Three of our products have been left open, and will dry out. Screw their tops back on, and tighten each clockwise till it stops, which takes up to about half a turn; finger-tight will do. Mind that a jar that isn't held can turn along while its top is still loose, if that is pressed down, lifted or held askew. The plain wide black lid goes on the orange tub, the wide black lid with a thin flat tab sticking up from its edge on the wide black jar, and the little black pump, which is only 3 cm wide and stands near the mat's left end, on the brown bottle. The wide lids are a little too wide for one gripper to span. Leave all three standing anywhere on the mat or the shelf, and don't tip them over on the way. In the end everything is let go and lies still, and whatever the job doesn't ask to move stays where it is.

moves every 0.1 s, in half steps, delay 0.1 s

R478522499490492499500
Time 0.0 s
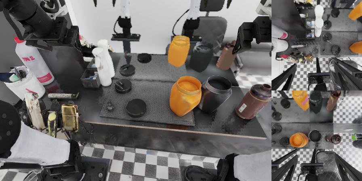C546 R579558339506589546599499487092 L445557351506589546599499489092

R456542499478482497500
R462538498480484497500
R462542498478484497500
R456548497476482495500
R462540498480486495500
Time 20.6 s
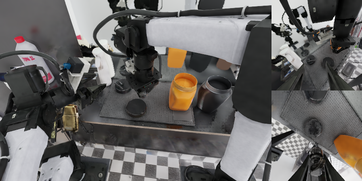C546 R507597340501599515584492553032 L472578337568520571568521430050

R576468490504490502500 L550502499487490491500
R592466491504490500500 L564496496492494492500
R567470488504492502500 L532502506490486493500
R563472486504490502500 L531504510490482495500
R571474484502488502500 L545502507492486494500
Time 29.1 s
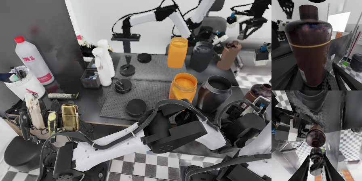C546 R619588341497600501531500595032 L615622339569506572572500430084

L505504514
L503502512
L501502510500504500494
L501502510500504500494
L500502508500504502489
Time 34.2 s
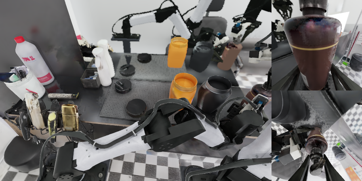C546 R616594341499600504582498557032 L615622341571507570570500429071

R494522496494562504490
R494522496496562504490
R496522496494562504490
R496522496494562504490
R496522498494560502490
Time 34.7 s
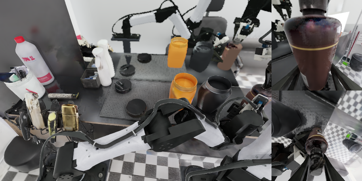C546 R616594341500600504597499523032 L615622341571507570570500429071

R496522496494560502490
R496520496494560502490
R496520496494560502490
R496520496494560502490
R496518498494560500490
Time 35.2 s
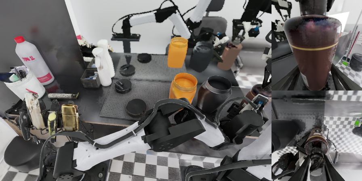C546 R615595342500600504599500486032 L615622341571507570570500429071

R496518498494560500490
R496516498494560500490
R496516498494560502490
R496514498494560502490
R496514498494560502490
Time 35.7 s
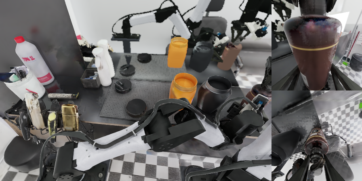C546 R615596342501600503588500452032 L615622341571507570570500429071

R496516498494560500490
R496520500494562500490
R496522500494562500490
R496520500494564502490
R498520500494564502490
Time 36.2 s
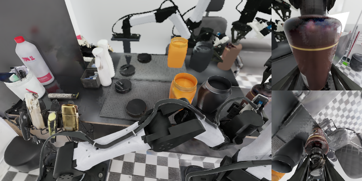C546 R615596342502600502566500425032 L615622341571507570570500429071

R498520500494566502490
R498518500494566502490
R498516500494568502490
R498516502494568502490
R498514504494568502490
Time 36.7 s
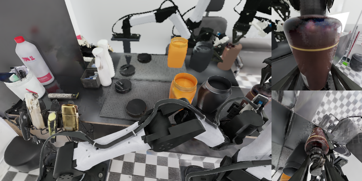C546 R615596343502600501537500407032 L615622341571506570570500429071

R500514504496570502490
R500514506496570502490
R500516506496570502490
R500500500500500500490
R500500500500500500490 L496502502
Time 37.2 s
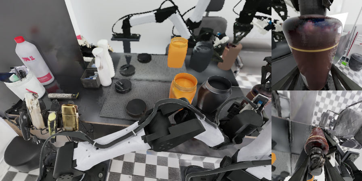C546 R615596343504600500511500401032 L616622341572506569569499428071

L494502504
L494500504
R500500500500510500490 L494502504
R500500502500522500490 L494502504
R500500502500534500490 L496502502
R500500502500546500490 L496502502
R500500500500500500490 L496502504
R500500500500500500490 L494500504
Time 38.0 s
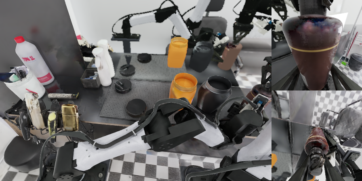C546 R615596342504600500509500400032 L616622341572506569569499428071

L494500504
hold
hold
hold
hold
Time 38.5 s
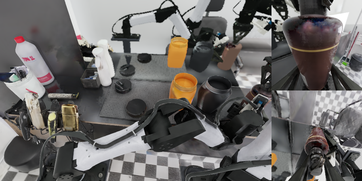C546 R615596343503600500510500400032 L616622341571506570570500429071

R502500500500504500518 L500500500500500502514
R500500500500504500518 L500502500500500502514
R500500500500502500512 L502498498500502500509
L510486493502506496500
L510486493502506496500
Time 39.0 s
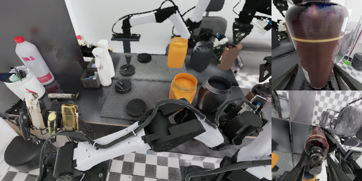C546 R615596343502600500507500400049 L614624342569508572572502431084

L510488493500506496500
R502474500500498500540 L491482477500506496500
R502450500500498500540 L471478458500504496500
R507426510504498500521 L451472449500512498494
R511422515508498498500 L449444443500522492494
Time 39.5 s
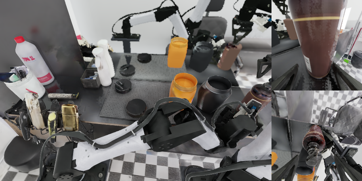C546 R613591341501600498507498400089 L610628339570510571571503429083

R511452515506458498500 L444442441500534494489
R509480516504418498500 L447442443500544494489
R507496512500420498500 L469444454500538492489
R507500510500414498500 L466448462500530494489
R507496510500412498500 L450454475500522494489
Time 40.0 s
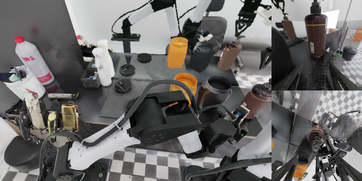C546 R613584342501600500535499406091 L596626329581511557557502418064

R507494510502404498500 L433454480500518496489
R507496510502428498500 L457454488500514494492
R507496510502426498500 L455454493498506494500
R507496510502420496500 L444456495498500496500
R507496510500408496500 L428456498496494496500
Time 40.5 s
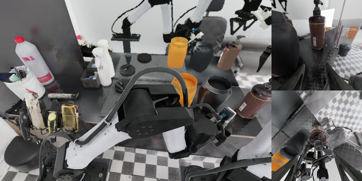C546 R613584342501600500577499436091 L581625325584515551552503414050

R506496508500428496500 L452454503498494492500
R508496508502426496500 L451456511498486492500
R508496508502418498500 L435462516496476496500
R506496508500406498500 L419462519494470496500
R506496508500388496500 L415458525494460494500
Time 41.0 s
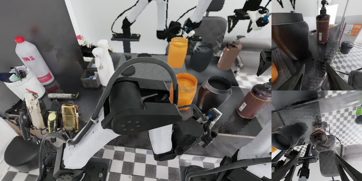C546 R613584342502600501598499479091 L567624326579520558558504419050

R507496510500372494500 L414464529496452494500
R506496508500400496500 L441470519496462492500
R506496508500392496500 L449474519498460492500
R508496508500382496500 L447476521498456492500
R493502514500390496500 L439474526500448492500
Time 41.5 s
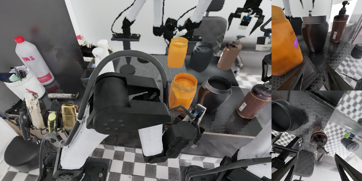C546 R613584341501600501590498543091 L555623330562522575576505435050

R475506521500406496500 L438472528499444490500
R461512526498424498500 L442472533503442486540
R453514527498432498500 L450466537509442481540
R455510527502438498500 L460466540513444479521
R455510525502442498500 L464478540513444485500
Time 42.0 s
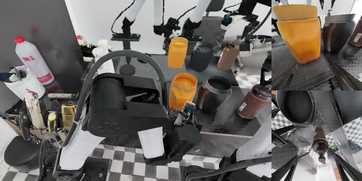C546 R607586344500600499562501578091 L545621335538519591592505461090

R455504523502444498500 L472492528510458491500
R453500523504444498500 L481492517506474492500
R453500525506444498500 L488490509504486492500
R453502523506444498500 L498490504502492494500
R453502523504444498500 L502492504502494494500
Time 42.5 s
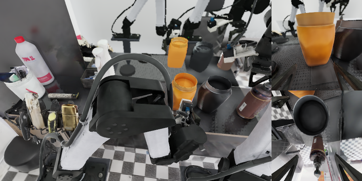C546 R597591348499600497530503595091 L541620338521513597598504478090

R455502523504446498500 L504492504502496494500
R469498518506458498500 L502496502
R483508511504472498500
R492512506504484498500
R494514504504488498500 L504498500
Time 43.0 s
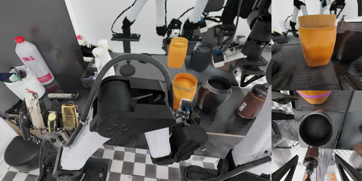C546 R591593351498600497509503600091 L541620339519512597598503480090

R494510502506490498500
R494506502506492498500
R494502504506492498500
R494502506506492498500
R494504506506492498500
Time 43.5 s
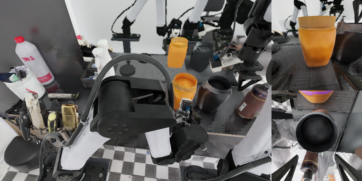C546 R591598351498600496506504600091 L541619339519512597598502480090

R494498504506492498500
R494492504506494498500
R496488504506494498500
R496486506506494498500
R496486506506494498500
R496486506508494498500
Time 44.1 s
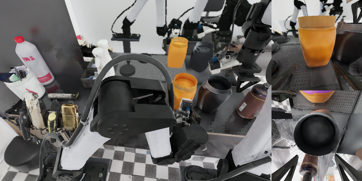C546 R590600351498600496505504600091 L541619339519512597598502480090

R498488504506496498500
R500492502
hold
hold
hold
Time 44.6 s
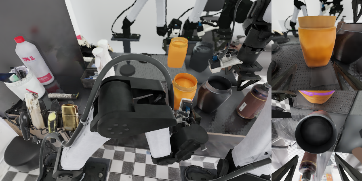C546 R590598351499600499503501600091 L541619339519512597598502480090

R488510501 L505504514504498500500
R478518499 L510508527506498498500
R470516498 L510516539508496504500
R470506496 L508516542508496508500
R480498499 L510512529507500510500
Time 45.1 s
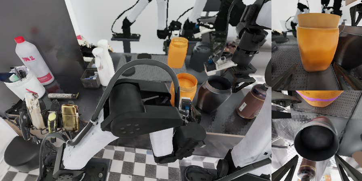C546 R586601351499600498500502600091 L543620343517507598598496483090

R482496499502506500500 L509510523505500512500
R484498499502506500500 L509508523505500510500
R482500499 L508508526504500508500
R484500499 L507508522504500508500
R490498499502506500500 L505508516502502508500
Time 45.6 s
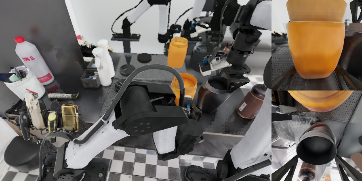C546 R582600352499600498500502600091 L545622347515504599599499485091

R490498499500506500500 L505506510500502506500
R486498499 L504502506
R482498499 L504502506
R488498499 L502502504
R494498498500506500500 L502502504
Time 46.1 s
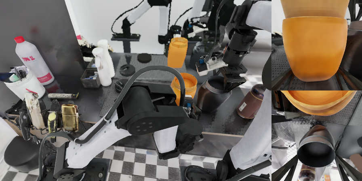C546 R580600352500600498500502600091 L545622348514503599599500486091

R498500498500506500500 L502502504
hold
hold
hold
R498498498502504502494 L502500498500502502494
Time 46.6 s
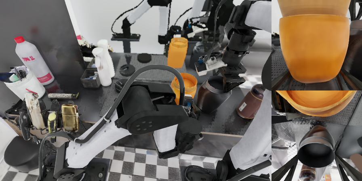C546 R579600352500600498501502600091 L545623349515504599599501485091

R500498498502502500494 L502500498500502500494
R500498500502502500494 L502500498500502500494
R500498500500502502494 L502500498500502500504
R500498500500502502495
R500498502502500500504
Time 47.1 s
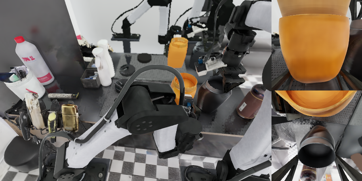C546 R579600351500600499502501600088 L545623349515504599599501485090

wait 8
R500492500
R500484500
R500484500500516502500
R502486502502530500500
R504486504502544500500
R508486504502550500500
R512486505502552500500
R512486505502552500500
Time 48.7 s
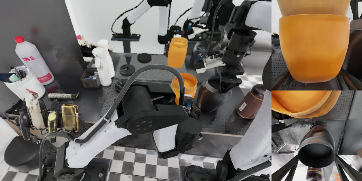C546 R579600351500600498521502598088 L545623349515504599599501485090

R518486505502554500500
R522486507502556498500
R525486509502556498500
R525486511502556498500
R527486512502554498500
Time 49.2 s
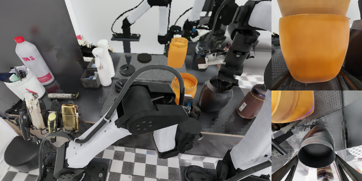C546 R581600351500600499552501586088 L545623349515504599599501485090

R529488512502554498500
R531490512500554498500
R531492512500554500500
R531492514500554498500
R529492514500554498500
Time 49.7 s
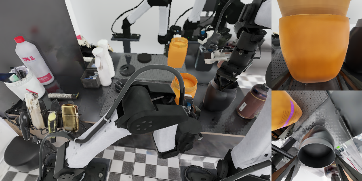C546 R584599351500600499577501564088 L545623349515504599599501485090

R527492514500554498500
R529492512500556498500
R529494512500556498500
R529492512502556498500
R523496513502540498500
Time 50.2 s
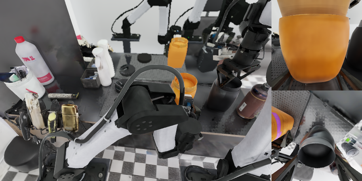C546 R588599352500600498593501536088 L545623349515504599599501485090

R517500511502524498500
R513504511500512498500
R513506509500506500500
R513506509
R511506509
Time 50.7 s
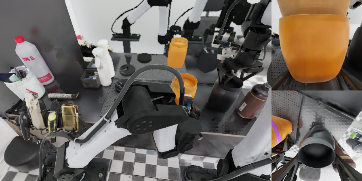C546 R589600353500600499597500523088 L545623349515504599599501485090

R510506507498502498514
R510506505
R510504505
R506506504
R504510502
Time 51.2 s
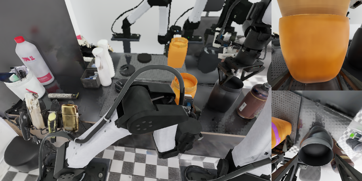C546 R590599353500600500597500523091 L545623349515504599599501485090

R504508500
R504508500
R504504500
hold
hold
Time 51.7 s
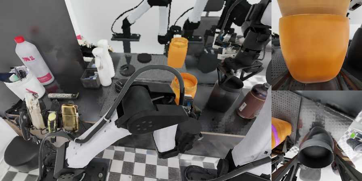C546 R590600354500600499597501523091 L545623349515504599599501485090

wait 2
R500484498
R498468496
R482444493500494498500
R463426490502488496500
R439444486504478494500
R415462481506470494500
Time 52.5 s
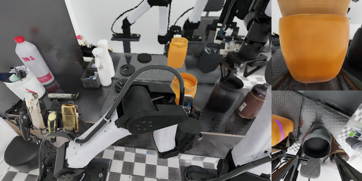C546 R588592353502600497597499526091 L545623349515504599599501485090

R404474470506466492500
R430482468502476496500
R434486468502478496500
R428492466500474494500
R410490461500468492500
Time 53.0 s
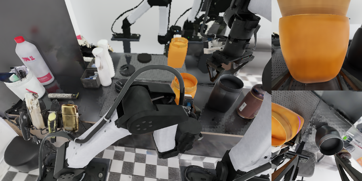C546 R574590350507600498591495541091 L545623349515504599599501485090

R432488470504478496500
R438488468504480496500
R430492464502476494500
R414492461502470492500
R436492468502478496500
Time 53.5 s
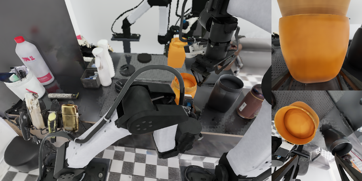C546 R560588346512599500581490558091 L545623349515504599599501485090

R442492465502480494500
R436492460500478492500
R419492455500472492500
R444492461500480496500
R446496463500480496500
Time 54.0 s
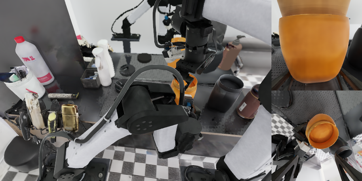C546 R545588343516599504569486571091 L545623349515504599599501485090

R438498462500478494500
R419500457498470494500
R446500465498480496500
R449516479496482498500
R443532485496478500500
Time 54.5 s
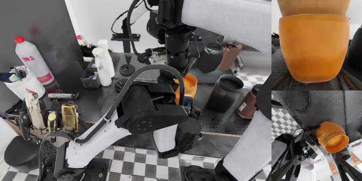C546 R533588338519598507556483581091 L545623349515504599599501485090

R425544484492472500500
R445534483492478500500
R457550488490480503500
R458562498490482509500
R454578497485478511500
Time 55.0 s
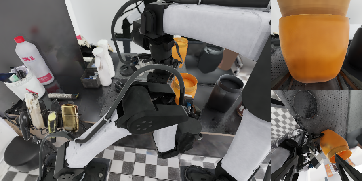C546 R522595341517598511547482586091 L545623349515504599599501485090

R465564484482480507500
R469564484482480509500
R465570492485480513500
R464586496483480513500
R475570485481482509500
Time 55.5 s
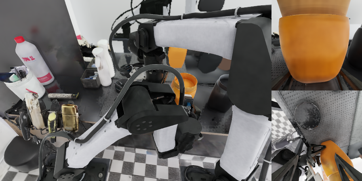C546 R515606344510599509541488590091 L545623349515504599599501485090

R479566483482484509500
R477562489485486513500
R481568489485486511500
R487566483482488509500
R491556479486490507500
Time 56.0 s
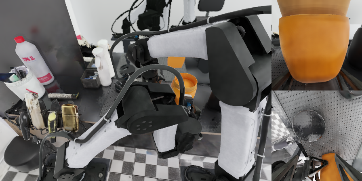C546 R511619347505600505535494593091 L545623349515504599599501484090

R493544476488492505500
R496538474490492505500
R499536476490494503500
R498534474490494503500
R499532476490494503500
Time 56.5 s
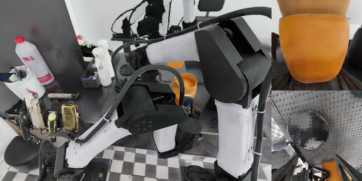C546 R510626347503600504533496594091 L545623349515504599599501484090

R500532474490494503500
R501530476490494503500
R500526474490496503500
R501520476490496503500
R501516476490496503500
